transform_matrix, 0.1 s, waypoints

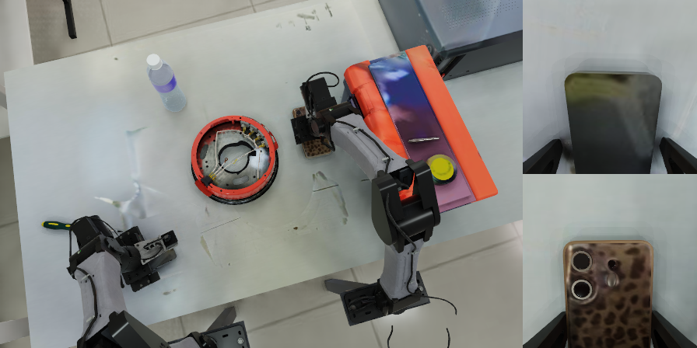R 478 -182 16, 32 -3 -95, -3 -100 2, 74. L 250 320 14, 2 -16 -99, -98 -21 1, 92. Camera 153 49 949, 24 -7 -97, -26 -97 0
right matrix: 0.948 -0.029 0.317 0.478 -0.021 -0.999 -0.029 -0.182 0.317 0.020 -0.948 0.016; gripper: 0.074
left matrix: 0.212 -0.977 0.020 0.250 -0.965 -0.213 -0.156 0.320 0.157 0.014 -0.988 0.014; gripper: 0.092

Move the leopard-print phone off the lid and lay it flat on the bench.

right matrix: 0.938 -0.020 0.347 0.488 -0.018 -1.000 -0.010 -0.172 0.347 0.003 -0.938 0.013; gripper: 0.033
left matrix: 0.216 -0.976 0.016 0.249 -0.964 -0.216 -0.153 0.320 0.153 0.018 -0.988 0.014
